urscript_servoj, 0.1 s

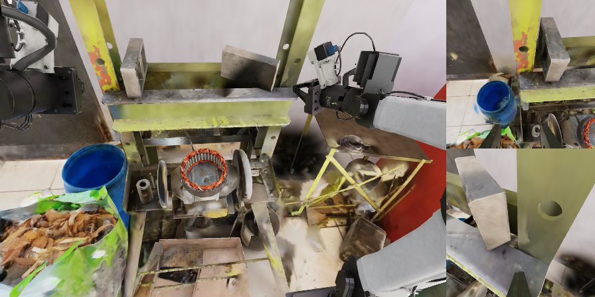R joints -12 89 57 5 -37 -18, 453 -248 1014, 82 44 -36, 47 -88 2, 1. L joints -1 63 66 -34 1 3, 349 239 1105, 85 -4 -52, -7 -100 -3, 38. Camera -45 36 1374, 65 -14 -75, -13 -99 7
servoj([-0.2166, 1.5560, 1.0002, 0.0837, -0.6462, -0.3215]) # right
rq_move(252) # right
servoj([-0.0190, 1.1049, 1.1495, -0.5930, 0.0247, 0.0476]) # left
rq_move(149) # left

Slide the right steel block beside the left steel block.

servoj([-0.1857, 1.5889, 0.9906, 0.1247, -0.6552, -0.2891]) # right
rq_move(255) # right
servoj([0.0096, 1.0877, 1.1223, -0.6463, 0.1621, 0.1133]) # left
rq_move(150) # left
